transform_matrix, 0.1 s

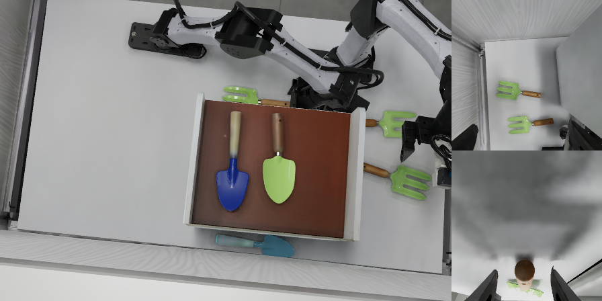R 126 126 25, 2 -37 -93, 100 4 1, 55. L 274 389 321, 48 -1 -88, 0 -100 1, 92. Camera 484 9 1367, -15 -2 -99, -16 99 0
right matrix: -0.033 0.999 0.019 0.126 0.930 0.037 -0.366 0.126 -0.367 0.006 -0.930 0.025; gripper: 0.055
left matrix: 0.878 0.000 0.479 0.274 0.004 -1.000 -0.007 0.389 0.479 0.008 -0.878 0.321; gripper: 0.092

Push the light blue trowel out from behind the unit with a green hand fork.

right matrix: -0.031 0.999 0.016 0.125 0.925 0.035 -0.378 0.121 -0.378 0.003 -0.926 0.019; gripper: 0.056
left matrix: 0.878 0.000 0.480 0.274 0.004 -1.000 -0.007 0.389 0.480 0.008 -0.877 0.321
